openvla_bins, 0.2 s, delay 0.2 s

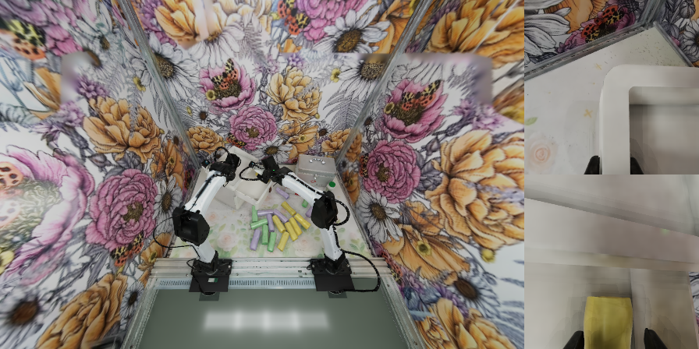R -9 -8 921, -40 -5 91, 49 -85 17, 44. L -261 22 818, -60 11 80, 50 -73 47, 17. Camera 901, 1 -65 -76

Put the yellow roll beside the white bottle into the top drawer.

127 117 113 128 129 129 120 128 128 128 128 128 128 8
